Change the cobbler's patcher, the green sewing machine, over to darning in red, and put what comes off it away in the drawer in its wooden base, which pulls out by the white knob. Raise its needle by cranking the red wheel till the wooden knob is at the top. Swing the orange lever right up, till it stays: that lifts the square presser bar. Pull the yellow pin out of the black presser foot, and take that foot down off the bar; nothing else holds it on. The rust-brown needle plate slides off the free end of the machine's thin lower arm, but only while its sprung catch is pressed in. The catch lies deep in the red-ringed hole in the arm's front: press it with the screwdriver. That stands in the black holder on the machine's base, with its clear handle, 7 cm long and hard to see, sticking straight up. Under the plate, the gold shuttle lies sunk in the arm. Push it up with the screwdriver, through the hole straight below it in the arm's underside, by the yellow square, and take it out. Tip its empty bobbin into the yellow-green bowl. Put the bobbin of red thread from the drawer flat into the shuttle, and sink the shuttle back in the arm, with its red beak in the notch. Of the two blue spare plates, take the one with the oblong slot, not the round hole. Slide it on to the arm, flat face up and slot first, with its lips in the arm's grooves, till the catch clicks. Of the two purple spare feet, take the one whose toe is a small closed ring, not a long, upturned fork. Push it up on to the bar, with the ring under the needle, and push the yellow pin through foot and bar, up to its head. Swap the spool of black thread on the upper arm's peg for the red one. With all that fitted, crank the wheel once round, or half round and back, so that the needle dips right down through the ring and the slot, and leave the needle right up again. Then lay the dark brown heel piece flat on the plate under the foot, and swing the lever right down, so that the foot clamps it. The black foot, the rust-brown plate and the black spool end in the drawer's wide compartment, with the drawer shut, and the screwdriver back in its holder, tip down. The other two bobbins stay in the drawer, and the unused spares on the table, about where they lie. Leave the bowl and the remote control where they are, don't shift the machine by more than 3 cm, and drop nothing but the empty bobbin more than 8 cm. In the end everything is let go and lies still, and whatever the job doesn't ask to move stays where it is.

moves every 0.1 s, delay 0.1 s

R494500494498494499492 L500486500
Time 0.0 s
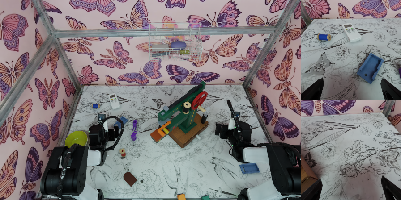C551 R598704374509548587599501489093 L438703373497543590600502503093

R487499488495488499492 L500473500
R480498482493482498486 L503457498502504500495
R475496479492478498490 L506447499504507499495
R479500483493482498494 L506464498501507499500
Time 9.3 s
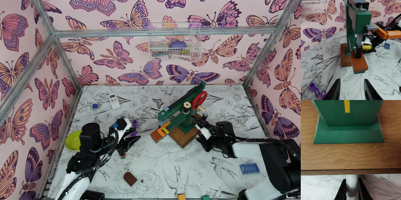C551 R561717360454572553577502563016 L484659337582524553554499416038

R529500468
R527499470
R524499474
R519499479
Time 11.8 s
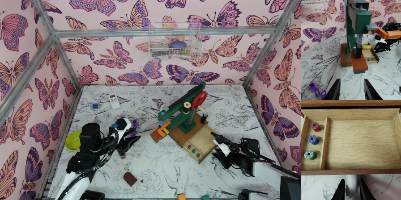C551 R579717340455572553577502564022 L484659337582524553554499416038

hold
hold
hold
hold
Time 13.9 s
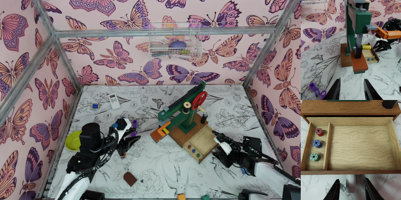C551 R579713340454571554577501564037 L484659337582524553554499416038

R488449501506500510500
R481448506507500514500
R476447513510500517500
R474443519513499518500
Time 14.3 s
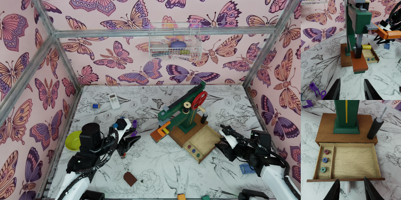C551 R578694343451561563577496563037 L484659337582524553554499416038

R476443524515500518500
R478441527516501517500
R481445526516501515500
R484448524515501513500
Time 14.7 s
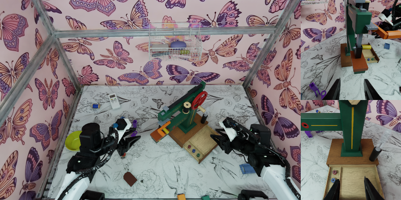C551 R569679349441543568576502565037 L484659337582524553554499416038

R486449523515502512500
R485447523515502512500
R487451522514503511500
R492455521513504509500
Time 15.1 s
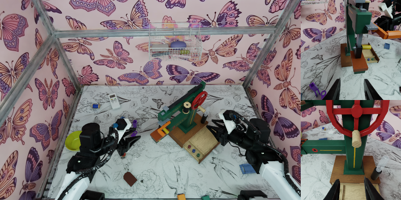C551 R563668354435530570574503567037 L484659337582524553554499416038

R498467516510505507500
R502476512508506504500
R503483509506505503500
R504486508505505502500
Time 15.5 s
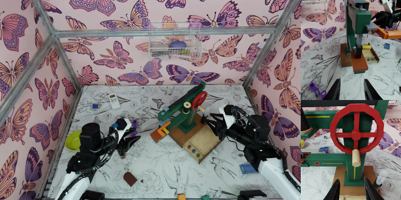C551 R561661357434522572574504567037 L484659337582524553554499416038

R504487508505505502500
R504487508505504501500
R503489506505503501500
R502492505504502500500
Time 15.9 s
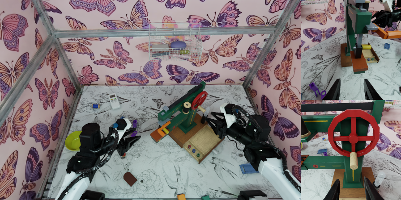C551 R561660358435521573575503565037 L484659337582524553554499416038

R501496503
hold
hold
hold
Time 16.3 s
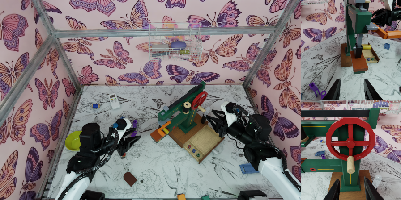C551 R562658359437518575577501564037 L484659337582524553554499416038

hold
R494502506
R489503512
R490503511
R492501512500501501500
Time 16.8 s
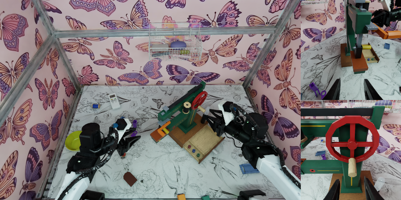C551 R559659361436519574576502565037 L484659337582524553554499416038

R494499511
R493498512
R494499510
R495498509
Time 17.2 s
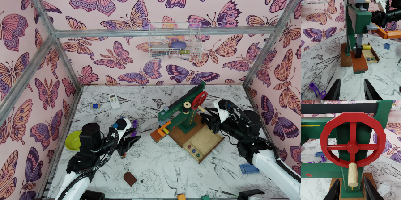C551 R556660364436519574576502565037 L484659337582524553554499416038

R496498508
R495499508
R495499507
R496499506
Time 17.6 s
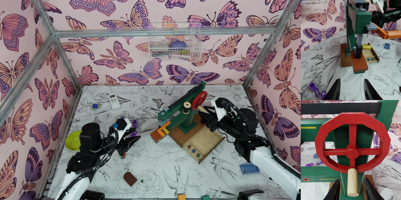C551 R554661367436519575576502565037 L484659337582524553554499416038

R499498504
R500498503
R501498501
hold
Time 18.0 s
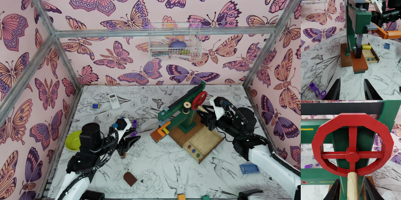C551 R554661368436519575576502564037 L484659337582524553554499416038

hold
R500499500500500501472
R500499500500500501472
R500500500500500500484
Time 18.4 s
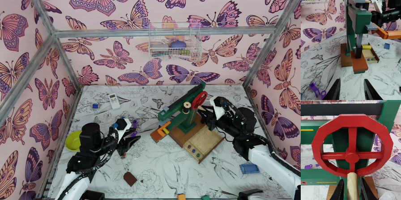C551 R554660368436518575577502564020 L484659337582524553554499416038

R500500500500500500495
R500500500500500500494
R500500500500500500494
R509497507
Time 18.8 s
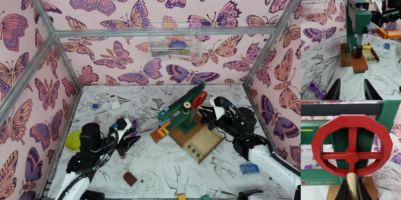C551 R554660368437518575577502564015 L484659337582524553554499416038

R517494514
R520487517
R519480516
R513474510
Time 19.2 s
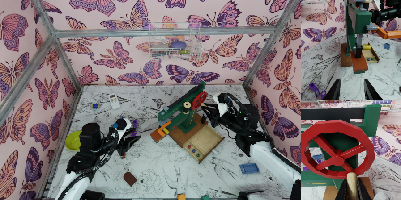C551 R558659371436518575577504564015 L484659337582524553554499416038

R509470507
R501468500
R495467496
R489469490
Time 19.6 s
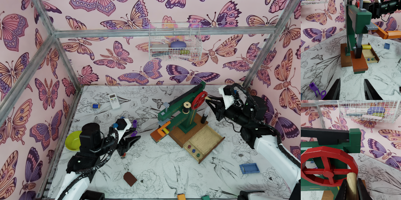C551 R561651374436518575576504564015 L484659337582524553554499416038

R484471485
R483479485
R486488487
R489494491
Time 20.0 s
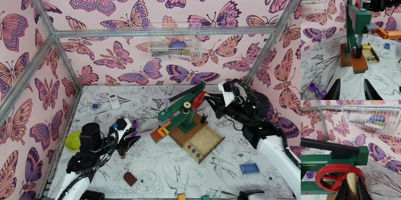C551 R558643371437518575577502564015 L484659337582524553554499416038

R490496492
R490497492
R492498493
R494499495
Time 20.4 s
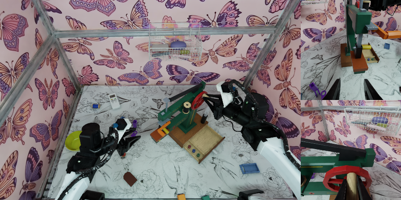C551 R555641369437518575577502564015 L484659337582524553554499416038

R496499496
R496499497
R496499497
R496499497
R496499497
R496499497
R496499497
R496499497501499500523
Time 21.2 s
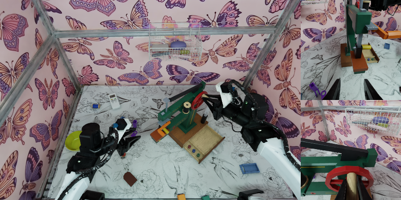C551 R555641369437518575577502564015 L484659337582524553554499416038

R496499497501499500523
R497499497500499500516
hold
R502501499
